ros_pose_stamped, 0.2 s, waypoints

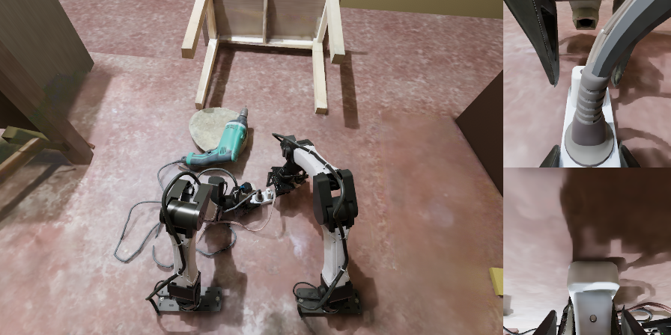R 376 -48 50, -16 44 -88, -94 -34 1, 48. L 351 13 20, 29 -89 -36, -95 -32 1, 44. Camera -103 28 943, 55 0 -84, 1 -100 1
right_pose: {position: {x: 0.3757, y: -0.0479, z: 0.0504}, orientation: {x: -0.792, y: 0.560, z: 0.199, w: 0.137}}
right_gripper: {position: 0.0477}
left_pose: {position: {x: 0.3509, y: 0.0133, z: 0.0201}, orientation: {x: 0.669, y: -0.480, z: 0.459, w: 0.334}}
left_gripper: {position: 0.0436}

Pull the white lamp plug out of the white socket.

right_pose: {position: {x: 0.3699, y: -0.0393, z: 0.0425}, orientation: {x: -0.791, y: 0.561, z: 0.204, w: 0.132}}
right_gripper: {position: 0.0475}
left_pose: {position: {x: 0.3511, y: 0.0133, z: 0.0202}, orientation: {x: 0.669, y: -0.480, z: 0.459, w: 0.334}}
left_gripper: {position: 0.0000}
